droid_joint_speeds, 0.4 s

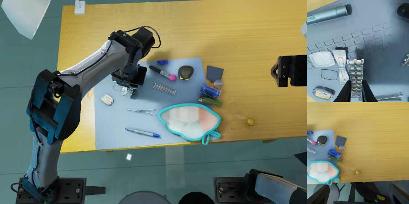R joints -13 76 98 -84 -6 -13, 276 -350 296, 46 3 -89, 3 -100 -1, 92. L joints -35 128 105 -68 1 -24, 350 65 34, -2 1 -100, -20 -98 0, 18. Camera 2 0 839, 33 -1 -94, 0 -100 1

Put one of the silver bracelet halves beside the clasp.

[0.00, 0.00, 0.00, 0.00, 0.00, 0.00, 0.00, -0.01, 0.02, -0.05, 0.08, -0.02, -0.02, 0.85]
